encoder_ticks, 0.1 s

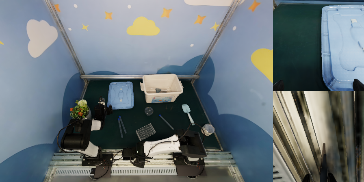R joints 90 109 68 -49 -1 13, -4 25 17, -3 2 -100, 97 -23 -4, 23. L joints -2 90 23 39 -6 -3, 382 312 70, 87 9 -48, 10 -100 -1, 96. Camera -119 50 884, 64 -1 -77, -1 -100 0
3071,3284,2820,1496,2035,2195,23,2030,3070,2311,2488,1975,2011,96

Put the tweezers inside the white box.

3074,3292,2814,1502,2048,2198,13,2030,3070,2311,2488,1975,2011,96
